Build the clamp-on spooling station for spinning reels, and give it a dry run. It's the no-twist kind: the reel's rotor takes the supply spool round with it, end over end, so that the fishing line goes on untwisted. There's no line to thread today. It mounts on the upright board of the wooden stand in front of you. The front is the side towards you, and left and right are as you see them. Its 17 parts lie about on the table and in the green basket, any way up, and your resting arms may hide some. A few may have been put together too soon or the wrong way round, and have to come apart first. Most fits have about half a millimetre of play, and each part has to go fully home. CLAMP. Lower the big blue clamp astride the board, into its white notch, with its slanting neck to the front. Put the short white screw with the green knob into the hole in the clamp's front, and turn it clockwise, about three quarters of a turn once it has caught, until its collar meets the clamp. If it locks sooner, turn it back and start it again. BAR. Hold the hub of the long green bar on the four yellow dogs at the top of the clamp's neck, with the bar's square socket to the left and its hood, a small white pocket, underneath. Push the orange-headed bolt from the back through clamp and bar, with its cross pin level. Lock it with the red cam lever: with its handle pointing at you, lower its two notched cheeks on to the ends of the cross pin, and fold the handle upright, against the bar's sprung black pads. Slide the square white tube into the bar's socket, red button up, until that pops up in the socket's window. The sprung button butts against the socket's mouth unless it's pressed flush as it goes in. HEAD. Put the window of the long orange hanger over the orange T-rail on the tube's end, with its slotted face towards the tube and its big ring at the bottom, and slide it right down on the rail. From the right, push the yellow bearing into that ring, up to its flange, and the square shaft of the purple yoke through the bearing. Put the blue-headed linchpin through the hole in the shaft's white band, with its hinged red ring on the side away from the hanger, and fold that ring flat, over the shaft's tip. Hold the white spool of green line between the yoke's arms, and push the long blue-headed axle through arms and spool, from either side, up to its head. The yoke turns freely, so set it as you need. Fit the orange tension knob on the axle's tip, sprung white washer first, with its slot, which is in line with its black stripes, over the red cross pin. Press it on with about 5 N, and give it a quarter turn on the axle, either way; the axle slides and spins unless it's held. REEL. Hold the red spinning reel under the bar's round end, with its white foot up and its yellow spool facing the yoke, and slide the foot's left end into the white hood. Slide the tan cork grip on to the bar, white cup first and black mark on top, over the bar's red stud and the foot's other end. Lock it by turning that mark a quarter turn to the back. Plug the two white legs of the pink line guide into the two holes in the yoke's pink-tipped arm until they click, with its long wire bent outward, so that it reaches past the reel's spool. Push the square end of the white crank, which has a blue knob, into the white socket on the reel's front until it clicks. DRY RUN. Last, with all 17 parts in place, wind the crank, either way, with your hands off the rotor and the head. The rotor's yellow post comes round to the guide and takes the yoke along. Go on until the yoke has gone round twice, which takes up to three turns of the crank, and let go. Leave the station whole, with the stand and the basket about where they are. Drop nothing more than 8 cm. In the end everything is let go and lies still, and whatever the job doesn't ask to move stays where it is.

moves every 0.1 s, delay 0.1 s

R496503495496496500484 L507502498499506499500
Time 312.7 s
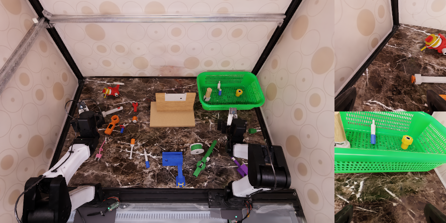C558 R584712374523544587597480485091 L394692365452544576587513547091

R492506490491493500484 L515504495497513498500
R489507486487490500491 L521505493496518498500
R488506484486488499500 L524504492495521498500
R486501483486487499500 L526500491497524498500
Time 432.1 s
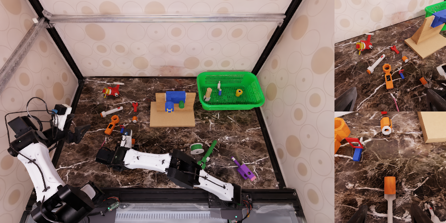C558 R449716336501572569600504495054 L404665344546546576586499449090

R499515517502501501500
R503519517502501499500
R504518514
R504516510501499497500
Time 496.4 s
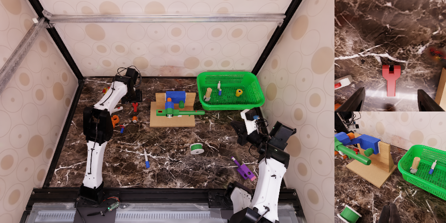C558 R567671346447536577583502556000 L445716404499597525599498510067

L501497501
L501497501
L501497501
L501498501
L501498501
L501498500
L501498500
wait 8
L500506504
L501514507501499499500
L501514506
L501521506
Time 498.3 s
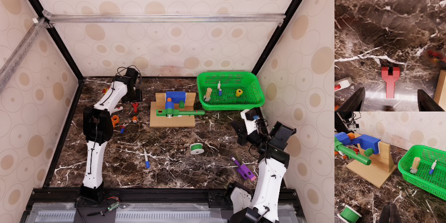C558 R567671346447536577583502556000 L446715405500596527599497510067

L500526504497499499500
L500528503496499500500
L499530500495499500500
L498527500496499500500
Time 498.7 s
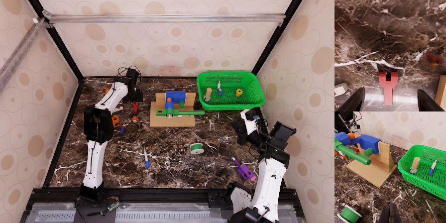C558 R567671346447536577583502556000 L446718406501596527599496510067

L498522500497499500500
L497523499497499500500
L497524498496499501500
L497525498495499501500
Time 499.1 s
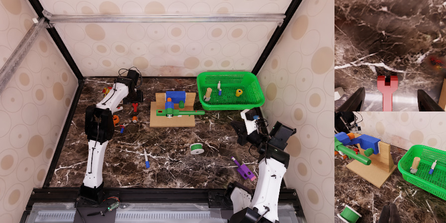C558 R567671346447536577583502556000 L446721407501596528599496510067

L497526499495500501500
L497523499496500501500
L497518500497500501500
L497514500
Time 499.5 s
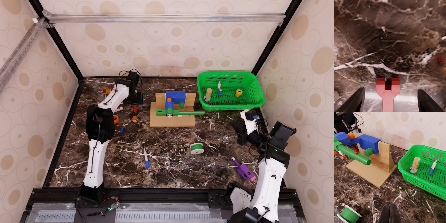C558 R567671346447536577583502556000 L446724406500597525599497510067

L497514500
L497514499497499501500
L497514499497499501500
L497513499497499501500
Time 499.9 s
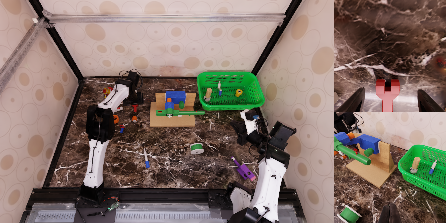C558 R567671346447536577583502556000 L446725406500597525599497510067

L497508500
L498502501
L499498501
hold
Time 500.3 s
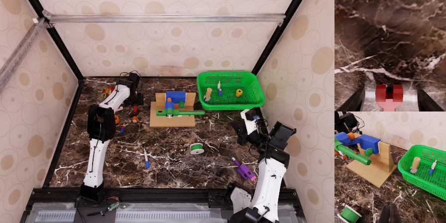C558 R567671346447536577583502556000 L446727407500597524599498511067

hold
hold
L500500499500500500460
L500500499500500500460
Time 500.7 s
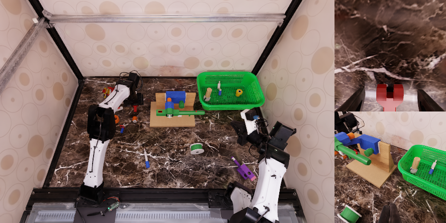C558 R567671346447536577583502556000 L446727406500597523599498511058

L500500500500500500460
L500500499500500500469
L500500499500500500470
L500500499500500500470
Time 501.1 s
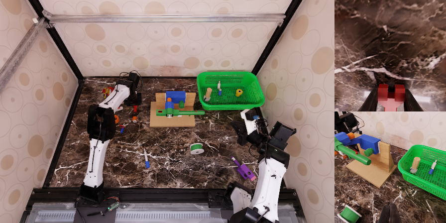C558 R567671346447536577583502556000 L446727406500597523599498511031

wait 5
R497500502503502496534 L500490498
R494501504506503491534 L500480496
R492501506510506487522 L500474496
R494498509512508484500 L501469498501501500490
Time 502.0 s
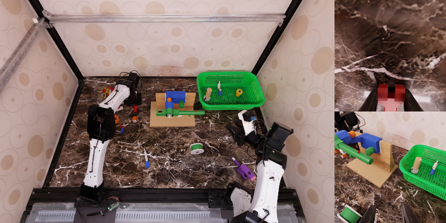C558 R564672345447536577582499557033 L446727406499597523599498511031

R488498507515508483500 L506462501505504499490
R480498504516507482500 L512456503509507498490
R479497502516506484500 L513449493511509497490
R485493504516507486500 L514445484512511497490
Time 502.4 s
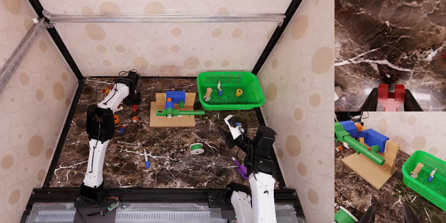C558 R552675343451534580578477558033 L445722404500597523600498509031

R492491507515508488500 L516444480513512497490
R488491507516507488500 L515450480512511497490
R483490504518506487500 L513459478510510497490
R479488503520505486500 L510468474507509497490
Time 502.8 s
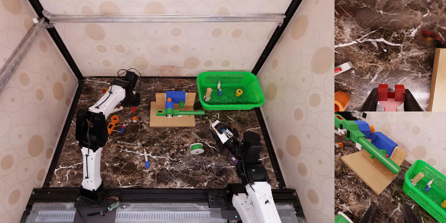C558 R545675342452531582574463557033 L447711395502596529600497502031

R478487503521506486500 L508471471505509498490
R484486505520507488500 L511469469505509498490
R489485506519508490500 L514466467504508497490
R493484508517509492500 L516466465504508497490
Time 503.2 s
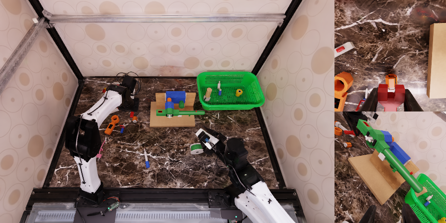C558 R533676339449526582564447556033 L448706384504596529600497497031

R498484508514509494500 L514471473503506497490
R494484506514507495500 L512476469500505499490
R491485504514506495500 L512480465498503500490
R485487501514503494500 L512481456496502501490
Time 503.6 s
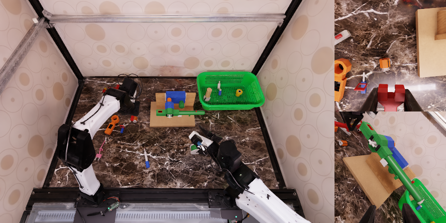C558 R528676339452522585560437550033 L451699374506595530600496491031

R490487502513504496500 L509481463
R490485503514505496500 L511479465498500501490
R486484501515504496500 L513479465498500501490
R482485500515503495500 L514480464497500501490
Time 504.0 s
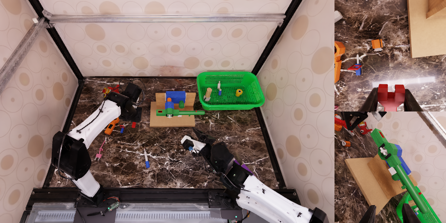C558 R521677337451519585553429546033 L455696363506596526599497489031

R480486499516503494500 L520476466499501500490
R479485499517504494500 L522471471500501499490
R482484500516504496500 L521471478502501498490
R479480500517504496500 L521474479501501497490
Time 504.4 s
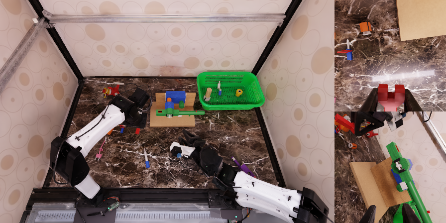C558 R511679335448517584541419542033 L463692353505597522599498486031

R475475499519504496500 L520480477499501497490
R476474499517503497500 L517484480
R474475499517503496500 L511485487
R472473500518503496500 L505485494
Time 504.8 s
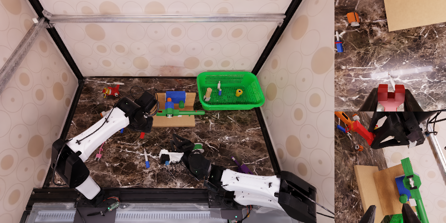C558 R501682332447515583528410534033 L468690346506598520599497484031

R473477499516503497500 L503485498502500497490
R471482498515502495500 L503485499502500497490
R470483497516502494500 L503485500502501497490
R474481498514502497500 L503485500502501497490
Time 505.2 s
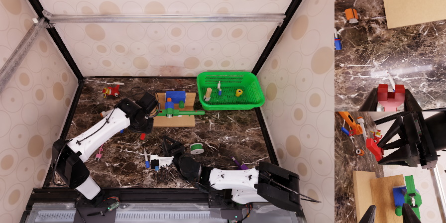C558 R491684330445512583515404524033 L469690345506598519599497485031

R476484498513502497500 L503487500502501497490
R480485499511502498500 L502492498
R478486499510502498500 L501496498
R483487500508502499500
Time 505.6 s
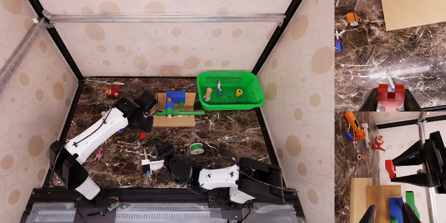C558 R482686328443510581505401515033 L469686346508597521599495485031

R487488501507503500500
R490489501506503501500
R490490501506503501500
R491490501505502501500
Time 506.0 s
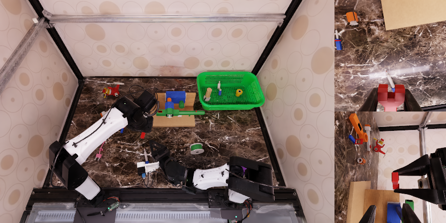C558 R478687327442510581499401511033 L469686345509597521599495485031

R492489502505502502500
R492489502505502502500
R491490501505502502500
R491490500504502502500
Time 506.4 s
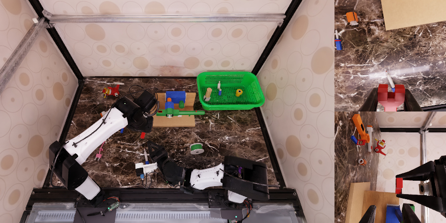C558 R476689327442510580495401509033 L469686345509597521599495485031

R493488501504502503500
R496486502503503504500
R498486502503503504500
R498486502503503505500
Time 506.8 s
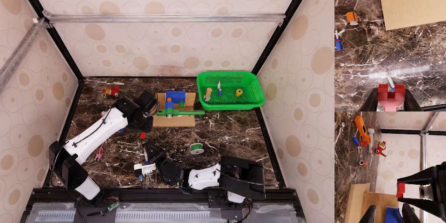C558 R474689327441510580493401507033 L469686345509597521599495485031

R498486502503503505500
R498487502502503505500
R499489502502503504500
R500492502501502503500
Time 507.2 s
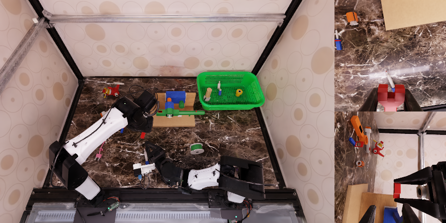C558 R474687327442508581495400506033 L469686345509597521599494485031

R501497501
hold
hold
hold
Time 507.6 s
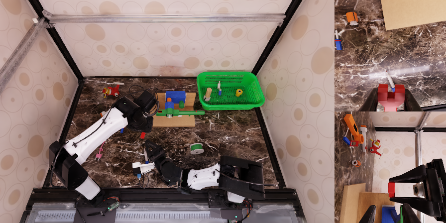C558 R474686327443505582498400505033 L469686345509597521599494485031

hold
R495500506501499499500
R490499512501498499500
R490498512
R491498513
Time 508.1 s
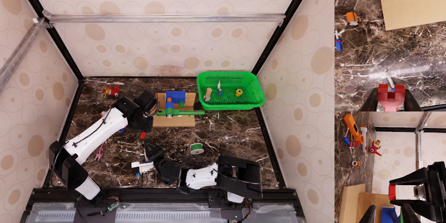C558 R472686328443505582497400504033 L469686345509597521599494485031

R492500512
R492502511
R493502511
R494502509
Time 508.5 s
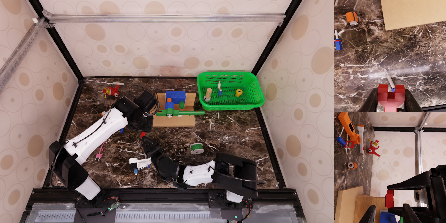C558 R470685332443505582498400504033 L469686345509597521599494485031

R494503510500499499500
R496503508
R495503508
R495501508
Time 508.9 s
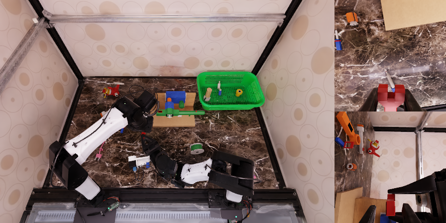C558 R469686334443505582498400504033 L469686345509597521599494485031

R495500507500500499500
R497501505
R498503503
R499504503
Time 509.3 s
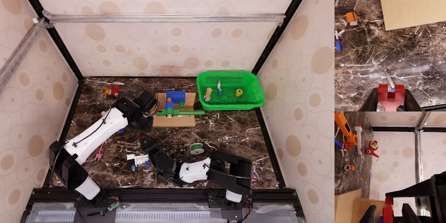C558 R467685336443504582499400504033 L469686345509597521599494485031

R499504502
R500503502
R500502502
hold
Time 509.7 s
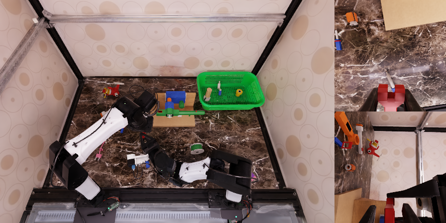C558 R467686336443505582497400504033 L469686345509597521599494485031

hold
hold
hold
R500500500501500501466
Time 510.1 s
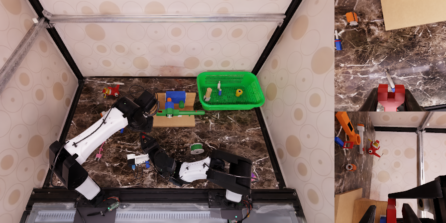C558 R467686336443506582496400504033 L469686345509597521599494485031

R500499500501500501466
R500499500501500501487
R501501500500500500490
R501501500500500500490
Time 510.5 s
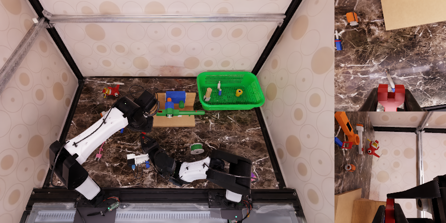C558 R467686336443505582497400504010 L469686346508597521599495485031

R500501500500500500490
hold
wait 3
L500499500500500500522
L499499500500500500522
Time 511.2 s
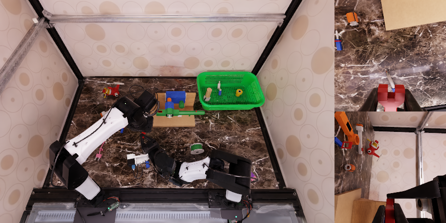C558 R467686336443505582497400503010 L469686346508597521599495485032

L497499497499500501520
L495499494497500502500
L494493492497500502500
L494486491498500502500
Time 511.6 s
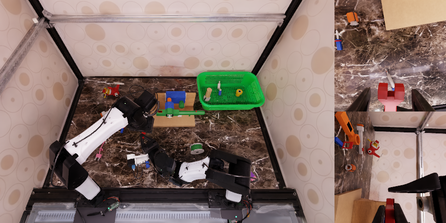C558 R467686336443505582496400503010 L469686345508597521599495485052

L495482492
L496481492499500501500
L496481493
L496483494499499501500
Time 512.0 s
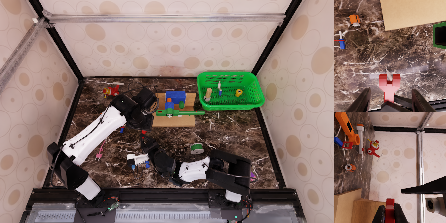C558 R467686336443505582496400503011 L469680345509597522599494484052

L495489494
L495498494498499502500
L494503494497499503500
L495503496498499502500
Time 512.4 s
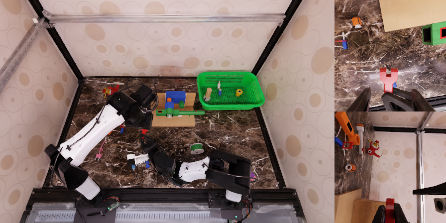C558 R467686336443505582496400503011 L469675344510597523598494484052

L496503496498499502500
L496503497
L496503497
L497502498
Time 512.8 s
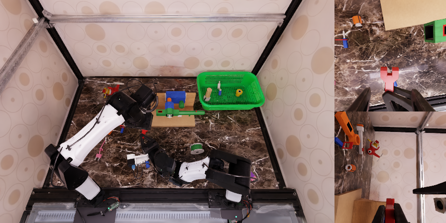C558 R467686336443505582497400504011 L469675344509597522598494484052

L498502499
L498502499
hold
hold
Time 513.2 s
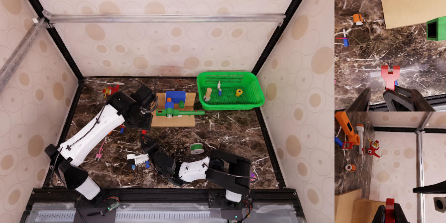C558 R467686336443505582497400504011 L469676343509597521599495484052

hold
hold
hold
hold
hold
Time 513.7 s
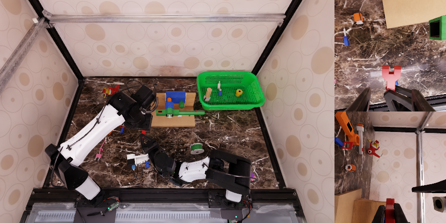C558 R467686336443505582497400504011 L468676343508597521599495484052

hold
R501500499 L499498506505503498500
R500501499 L497497511510506495500
L496494515515509493500
L496487520520511490500
R494503495500495498490 L494483519522514488500
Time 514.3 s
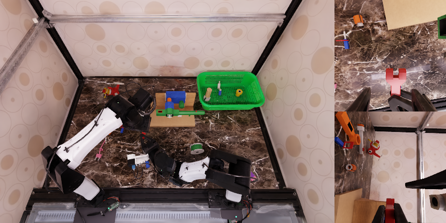C558 R467686336443505582496400504011 L466679344510596525598495480052

R488506490500491497490 L492483515522516487500
R503502494500491496490 L492484512521516488500
R520498500500492496490 L495482511521515489500
R536492506501494496490 L498482511520515490500
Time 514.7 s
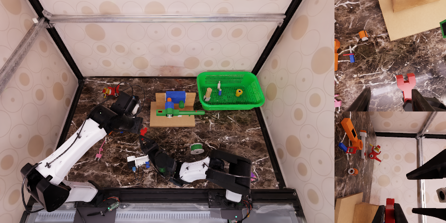C558 R467688335438507578494400504011 L460678346521590539595491470052

R526486505502496499490 L503484510515512492500
R519484504502495500490 L498484509517513491500
R517487503502495499490 L493484508521515490500
R519491503501495498490 L485484506524517489500
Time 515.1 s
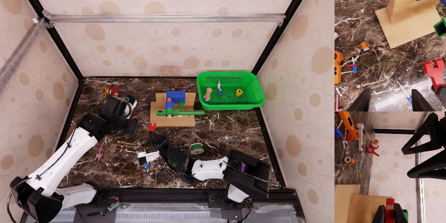C558 R477683338436506577496400504011 L456677347530583547591490461052

R518489504502496499490 L486478507527518488500
R510492502501495498490 L489475509529520487500
R507496500501495497490 L490477509529521488500
R506497501501496497490 L491476508530521489500
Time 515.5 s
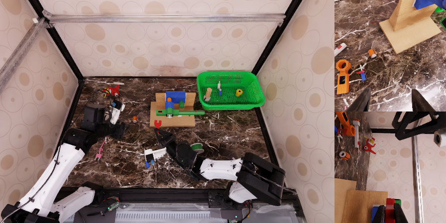C558 R484679340435504575498400503011 L446678347541570558587489452052

R507497501501496498490 L492475507530521490500
R507497502501496498490 L489477506528518491500
R508496502501496498490 L485480505526515492500
R507495501501496498490 L484482505524513493500
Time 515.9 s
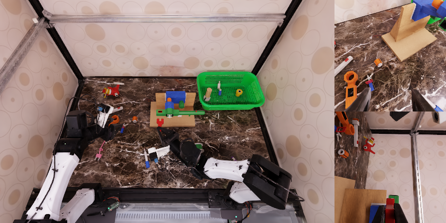C558 R487677341433504574498400503011 L437678349552554566582491444052

R507495500501496498490 L484483506522512494500
R507496500501496498490 L494480504519512496500
R508498500501496498490 L503481503515511498500
R508498500501496498490 L509483501512510499500
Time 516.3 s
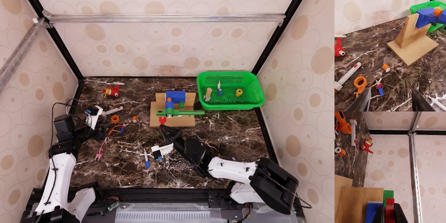C558 R490675342431503572499400503011 L430678350556543571580493440052

R508498499501496498490 L508485500509508499500
R507497499501496498490 L507488500508506500500
R508497499501496498490 L506489500507506500500
R508497499501496498490 L505491500506504500500
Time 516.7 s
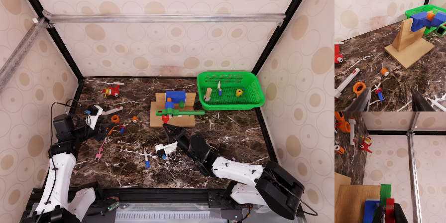C558 R493673343430502571500400503011 L431676350560539570577495437052

R508497498501496499490 L503493500504503500500
R508497498502496499490 L502496500
R508497499502497500490
R507497500
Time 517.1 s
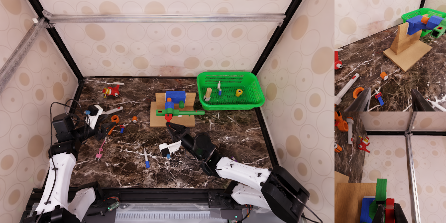C558 R497671344428501570501400502011 L432674350562536569575498434052

R504498499502499500490
R502501499
R501506499
R501504500
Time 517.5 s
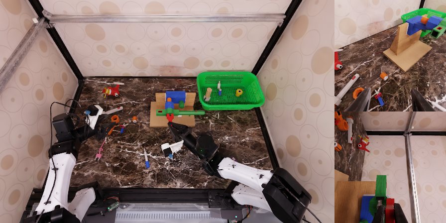C558 R498672344428500569501400502011 L432674350562536569575498434052

R499501502
R496500504
R496500503
R497499502
